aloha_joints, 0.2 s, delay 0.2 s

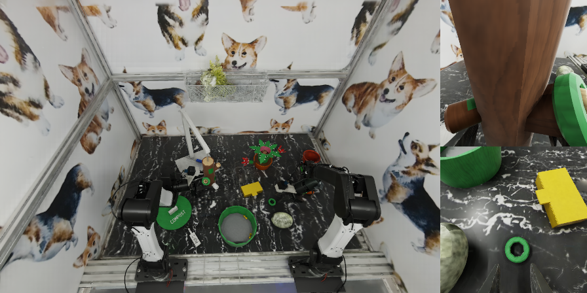R joints -7 104 59 -56 -43 -105, 275 -218 53, -6 70 -71, 100 9 0, 31. L joints -4 106 34 56 73 14, 333 122 128, 22 -97 -7, -97 -22 2, 76. Camera -129 70 893, 66 -1 -75, -2 -100 -1
[-0.064, 1.854, 0.594, 0.970, 1.279, 0.251, 0.80, -0.120, 1.821, 1.036, -0.970, -0.754, -1.835, 0.33]

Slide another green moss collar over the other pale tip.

[-0.073, 1.855, 0.603, 1.009, 1.252, 0.225, 0.79, -0.120, 1.821, 1.036, -0.970, -0.754, -1.835, 0.34]
